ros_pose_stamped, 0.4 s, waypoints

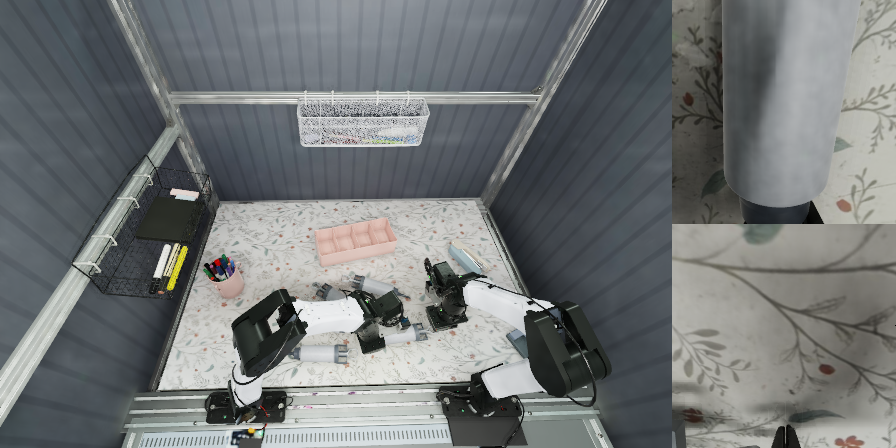R 199 -246 20, -2 -1 -100, 19 -98 1, 2. L 158 -37 23, 4 -21 -98, -98 -20 1, 20. Camera -127 74 900, 64 -1 -77, -2 -100 0
right_pose: {position: {x: 0.1986, y: -0.2464, z: 0.0203}, orientation: {x: 0.996, y: 0.094, z: -0.008, w: 0.003}}
right_gripper: {position: 0.0021}
left_pose: {position: {x: 0.1584, y: -0.0374, z: 0.0227}, orientation: {x: 0.770, y: -0.629, z: 0.080, w: 0.069}}
left_gripper: {position: 0.0204}

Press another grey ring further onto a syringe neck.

right_pose: {position: {x: 0.1986, y: -0.2446, z: 0.0203}, orientation: {x: 0.995, y: 0.098, z: -0.010, w: -0.002}}
right_gripper: {position: 0.0015}
left_pose: {position: {x: 0.1584, y: -0.0379, z: 0.0216}, orientation: {x: 0.770, y: -0.628, z: 0.084, w: 0.072}}
left_gripper: {position: 0.0214}
